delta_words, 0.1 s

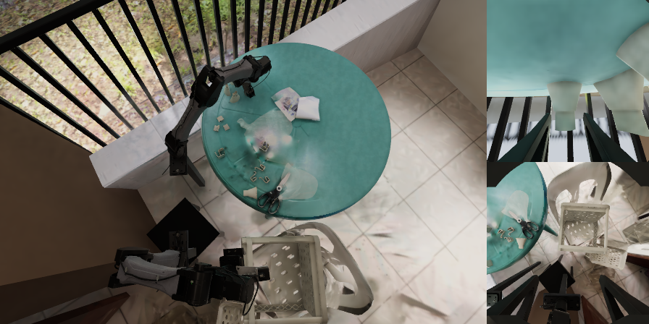R 3 866 -102, 44 90 6, 10 2 -99, 92. L -41 1126 774, -45 73 51, -76 -3 -64, 48. Camera 1180, 0 96 28, 100 0 0

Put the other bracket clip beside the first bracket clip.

R right 0 tipaway 0 L right 3 up 32 near 14 ccw 2 tipright 2 open 1
